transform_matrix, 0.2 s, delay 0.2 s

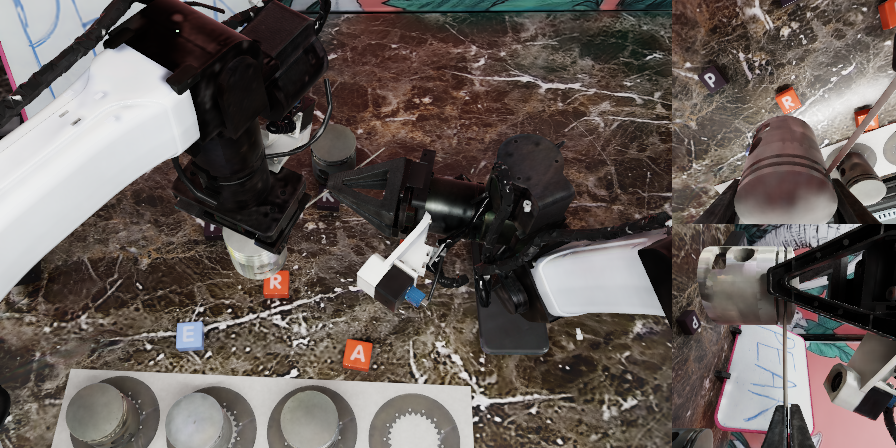R 348 10 157, 22 98 0, -2 1 100, 2. L 296 97 160, 1 0 -100, -45 -89 0, 59. Camera 5 0 713, 48 2 -88, 1 -100 -2
right matrix: -0.976 -0.023 0.217 0.348 0.217 0.009 0.976 0.010 -0.024 1.000 -0.004 0.157; gripper: 0.002
left matrix: 0.894 -0.448 0.010 0.296 -0.448 -0.894 -0.003 0.097 0.010 -0.002 -1.000 0.160; gripper: 0.059

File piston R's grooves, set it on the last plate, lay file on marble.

right matrix: -0.965 -0.065 0.255 0.356 0.254 0.024 0.967 0.004 -0.069 0.998 -0.007 0.155; gripper: 0.000
left matrix: 0.176 -0.984 0.001 0.289 -0.984 -0.176 0.013 0.102 -0.013 -0.004 -1.000 0.159; gripper: 0.019
